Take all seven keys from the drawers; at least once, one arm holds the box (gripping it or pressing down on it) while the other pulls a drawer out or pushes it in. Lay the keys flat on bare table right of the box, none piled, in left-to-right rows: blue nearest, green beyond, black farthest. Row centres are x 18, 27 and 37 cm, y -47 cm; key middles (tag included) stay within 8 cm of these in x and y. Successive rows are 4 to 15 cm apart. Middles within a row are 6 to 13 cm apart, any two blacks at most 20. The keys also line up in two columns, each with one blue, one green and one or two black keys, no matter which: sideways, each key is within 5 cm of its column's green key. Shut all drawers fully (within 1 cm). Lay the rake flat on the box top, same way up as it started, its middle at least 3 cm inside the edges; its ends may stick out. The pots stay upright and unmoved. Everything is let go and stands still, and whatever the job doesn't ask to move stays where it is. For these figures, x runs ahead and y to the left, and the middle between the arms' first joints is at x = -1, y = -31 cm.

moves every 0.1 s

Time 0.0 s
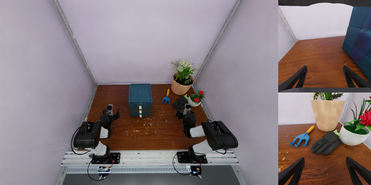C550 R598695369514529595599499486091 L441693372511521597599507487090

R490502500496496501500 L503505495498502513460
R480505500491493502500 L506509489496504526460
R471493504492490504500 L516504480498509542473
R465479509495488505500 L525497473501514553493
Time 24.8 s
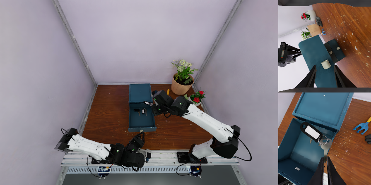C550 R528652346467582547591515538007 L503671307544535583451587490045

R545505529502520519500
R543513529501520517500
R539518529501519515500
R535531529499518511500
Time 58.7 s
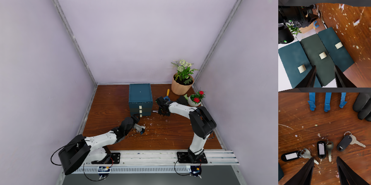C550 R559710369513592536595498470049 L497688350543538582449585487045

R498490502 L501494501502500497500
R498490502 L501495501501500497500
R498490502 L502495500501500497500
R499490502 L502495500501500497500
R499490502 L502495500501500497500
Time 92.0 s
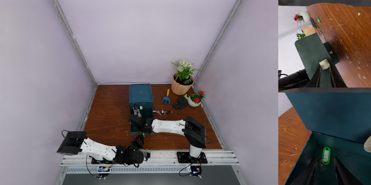C550 R494687353474559577595500532037 L504690311544535583450586491027

R503502500 L501497497499500499523
R502502500 L501497497499500499514
R502502500 L501498497
R502502500 L501498497
R502502500 L501498497
R502502500 L501498497
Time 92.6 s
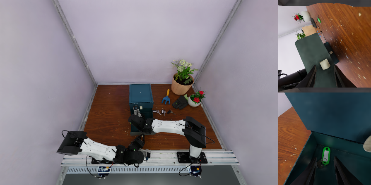C550 R494687353474559577595499532037 L505690311544534583451587490045

R502502500 L501498497
R502502500 L500499498
R502502499
R501502499 L498501500
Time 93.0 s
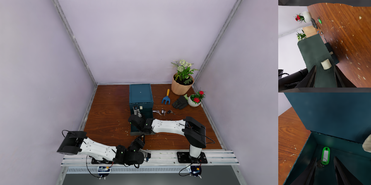C550 R494687353474559577595499532037 L505689310545535582452587490045

R501502499
R501502499
R501502499
hold
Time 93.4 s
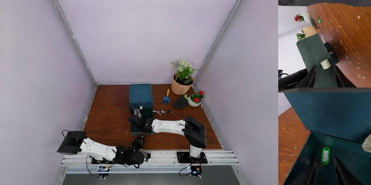C550 R494687353475559577595499532037 L505690310544535582451587490045

R501502499
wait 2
R501502499
R500507504501499500500
R500513509503499500500
R498516511504499501500
R496515512504499502500
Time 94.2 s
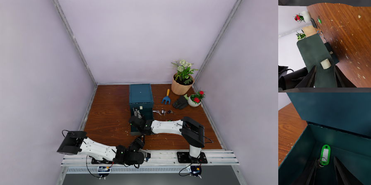C550 R494692353474558577594497533037 L505690310544535583451587490045

R496509513504499503500
R499510512502500502500
R500509509
R501507507
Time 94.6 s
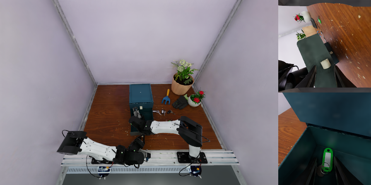C550 R493693355473555579594500533037 L505690310544535583451587490045

R502507505
R503507505
R503506504
R503504504
R503505504500499498495
R503505505500499498495
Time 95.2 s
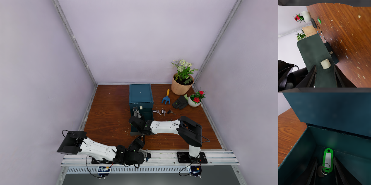C550 R493693355473555579594500533034 L505690310544535583451587490045

R503505505500499499494
R503505504499499499494
R503505504499500499495
R503505504499500499494
